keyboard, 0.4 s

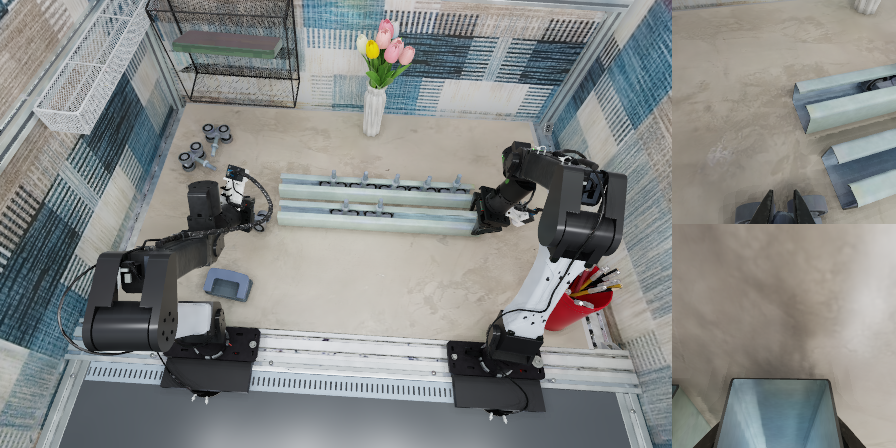R 372 851 511, -26 97 1, -6 -1 -100, 55. L -197 788 528, 32 53 79, 94 -4 -35, 11. Camera 877, 1 86 51, 100 -2 0

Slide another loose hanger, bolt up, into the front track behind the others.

R> x10 L> r6 w3 i1 x11
